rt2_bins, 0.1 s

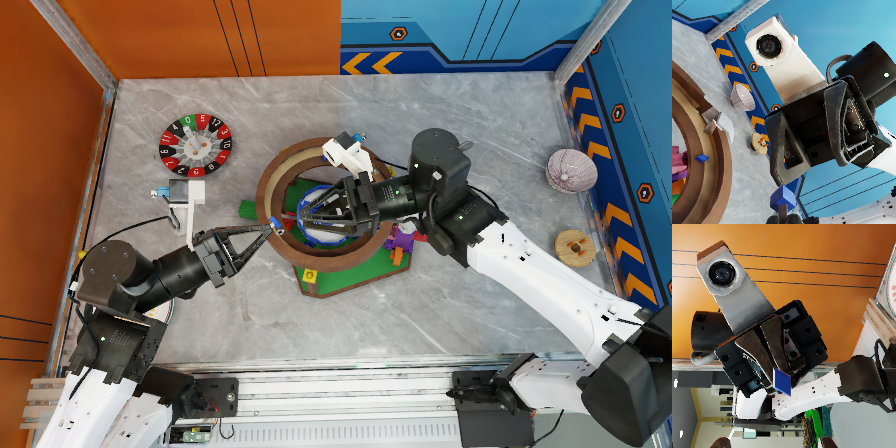R 242 49 318, -21 98 -7, 9 -5 -99, 38. L 226 117 312, 46 -88 -4, -46 -28 84, 3. Camera 33 21 837, 36 -1 -93, -3 -100 0

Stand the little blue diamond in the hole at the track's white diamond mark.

0 127 132 128 128 128 128 152 128 128 128 128 128 128 255
